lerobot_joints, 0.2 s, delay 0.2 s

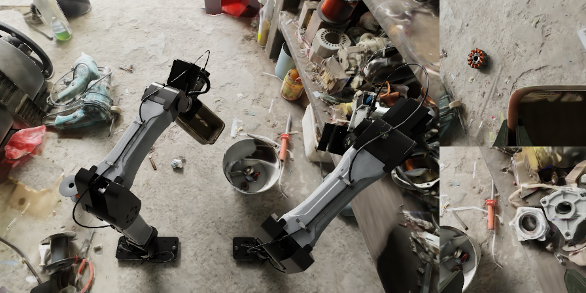R joints -48 76 100 -82 -19 -27, 228 -361 330, 58 -15 -80, -27 -96 -1, 92. L joints -22 94 96 -55 -16 19, 409 71 260, 64 3 -77, -44 -80 -40, 8. Camera -93 -34 858, 49 -1 -87, 1 -100 2
{"right_j1.pos": -47.7, "right_j2.pos": 75.8, "right_j3.pos": 99.8, "right_j4.pos": -82.0, "right_j5.pos": -19.1, "right_j6.pos": -27.0, "right_grip.pos": 100, "left_j1.pos": -22.3, "left_j2.pos": 94.3, "left_j3.pos": 96.3, "left_j4.pos": -55.1, "left_j5.pos": -15.9, "left_j6.pos": 18.9, "left_grip.pos": 8}

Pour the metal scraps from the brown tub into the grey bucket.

{"right_j1.pos": -47.7, "right_j2.pos": 75.8, "right_j3.pos": 99.8, "right_j4.pos": -82.0, "right_j5.pos": -19.1, "right_j6.pos": -27.0, "right_grip.pos": 100, "left_j1.pos": -6.3, "left_j2.pos": 91.6, "left_j3.pos": 75.3, "left_j4.pos": -38.5, "left_j5.pos": -4.6, "left_j6.pos": -1.2, "left_grip.pos": 0}
